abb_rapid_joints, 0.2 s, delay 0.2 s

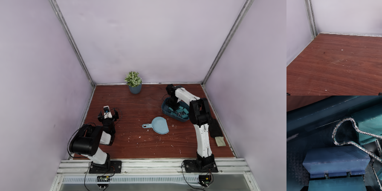R joints 18 131 107 -65 5 66, 429 -188 27, 3 -8 -100, -76 -65 3, 51. L joints -7 90 10 73 -26 2, 354 333 119, 94 32 -12, 31 -95 -9, 87. Camera -122 53 874, 64 1 -77, -1 -100 -1
T_ROB_R: MoveAbsJ [18.0,130.6,107.0,-65.4,5.0,66.2], vmax, fine, tool0;
T_ROB_R: g_MoveTo 51.0;
T_ROB_L: MoveAbsJ [-7.0,90.3,10.3,72.9,-26.1,1.7], vmax, fine, tool0;
T_ROB_L: g_MoveTo 86.8;

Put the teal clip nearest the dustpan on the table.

T_ROB_R: MoveAbsJ [18.0,130.4,108.4,-67.0,5.0,66.2], vmax, fine, tool0;
T_ROB_R: g_MoveTo 45.9;
